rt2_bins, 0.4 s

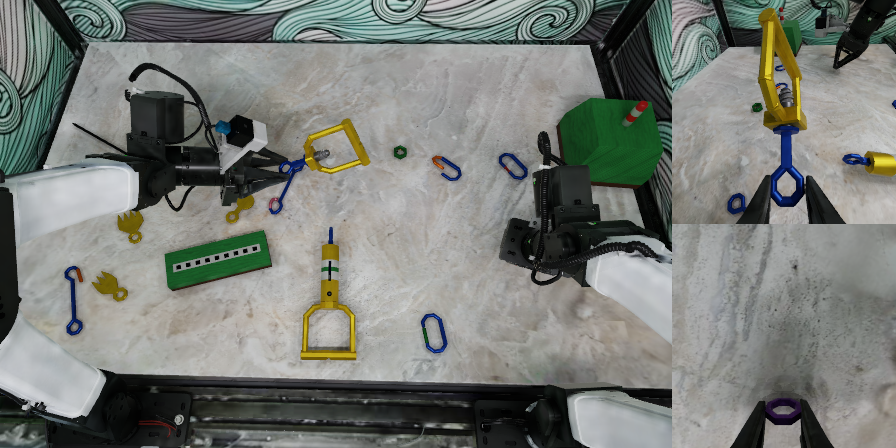R 271 -313 28, 36 -11 -93, -29 -96 0, 23. L 358 88 127, 19 -92 -33, -98 -17 -8, 25. Camera -2 -18 698, 42 3 -91, 2 -100 -2

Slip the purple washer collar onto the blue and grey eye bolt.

0 137 149 143 105 118 181 255 128 128 128 128 128 128 255
